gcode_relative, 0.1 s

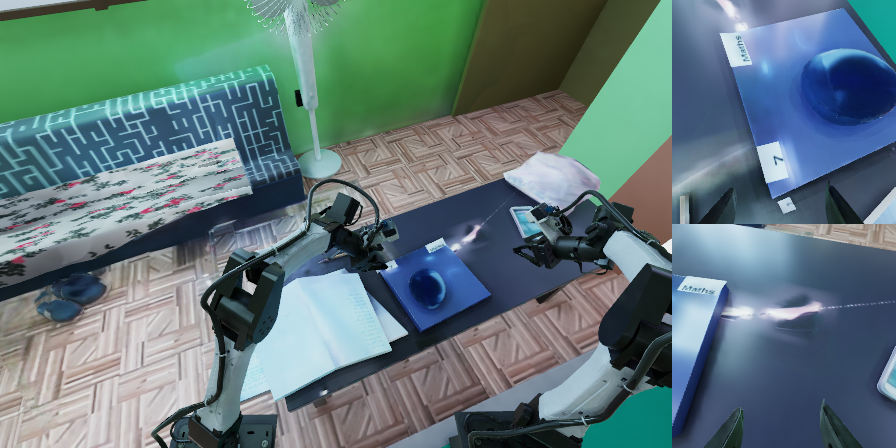R 417 -430 109, 57 42 -71, 59 -81 -1, 48. L 407 -57 81, 1 -75 -66, -100 -6 5, 55. Camera -40 50 802, 62 2 -79, -1 -100 -3

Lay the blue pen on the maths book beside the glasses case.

T1 G91 G1 X7.9 Y-13.9 Z-1.2 A-0.6 B0.5 C-2.5 S46.8
T2 G91 G1 X4.5 Y7.4 Z-2.1 A0.3 B0.1 C1.1 S54.0
